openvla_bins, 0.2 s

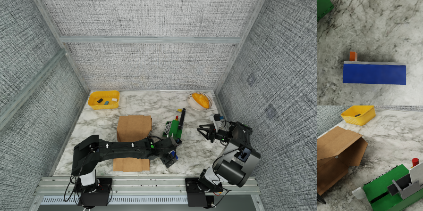R 240 129 761, -80 -25 54, 59 -36 72, 32. L 62 282 783, 42 36 83, 51 67 -55, 93. Camera 873, 0 -63 -78

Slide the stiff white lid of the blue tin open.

128 128 128 128 128 128 87 129 131 131 127 127 129 255
